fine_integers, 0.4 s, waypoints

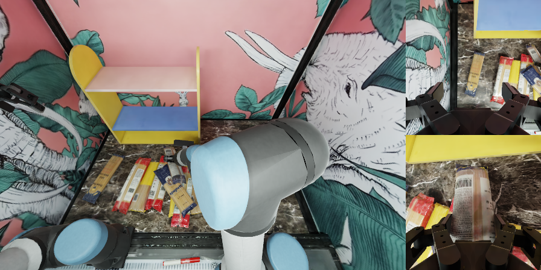R 377 115 79, 34 50 -80, 27 -86 -43, 59. L 290 485 486, 26 1 -97, 6 -100 0, 85. Camera -27 -59 798, 63 3 -77, 6 -100 1
37691,11473,7861,-25773,-2464,-5516,5947,28954,48528,48606,-31097,-905,-4085,8490

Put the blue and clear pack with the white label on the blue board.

38888,15410,15560,-28096,-1381,-10400,1954,28958,48537,48622,-31097,-892,-4083,8489
